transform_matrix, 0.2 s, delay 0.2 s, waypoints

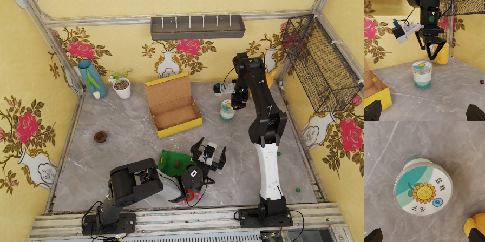R 496 -252 143, 13 1 -99, 98 -16 12, 88. L 254 -114 165, 87 -48 5, -48 -88 -7, 87. Camera -122 11 919, 55 0 -84, -3 -100 -2
right matrix: 0.157 0.979 0.128 0.496 0.987 -0.160 0.013 -0.252 0.033 0.125 -0.992 0.143; gripper: 0.088
left matrix: -0.082 -0.477 0.875 0.254 -0.040 -0.876 -0.482 -0.114 0.996 -0.074 0.053 0.165; gripper: 0.087

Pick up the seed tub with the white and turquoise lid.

right matrix: 0.639 0.756 0.143 0.507 0.762 -0.647 0.016 -0.261 0.105 0.099 -0.990 0.134
left matrix: -0.073 -0.492 0.868 0.247 0.007 -0.870 -0.493 -0.128 0.997 -0.030 0.067 0.163; gripper: 0.088
